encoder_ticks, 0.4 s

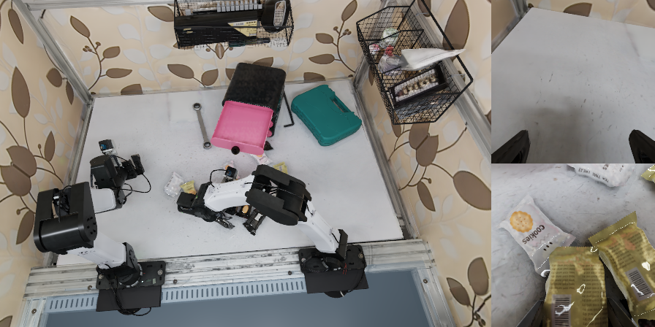R joints 69 126 80 -52 45 99, 242 -7 18, 62 -33 -71, -47 -88 1, 48. L joints 10 89 23 35 5 -4, 373 357 70, 85 6 -52, 14 -98 11, 90. Camera -193 -37 969, 50 -3 -87, -8 -100 -1
2829,3477,2962,1458,2555,3176,48,2165,3058,2309,2441,2100,1998,90

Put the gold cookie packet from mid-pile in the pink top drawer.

2826,3481,2959,1460,2558,3178,38,2165,3058,2309,2441,2100,1998,90
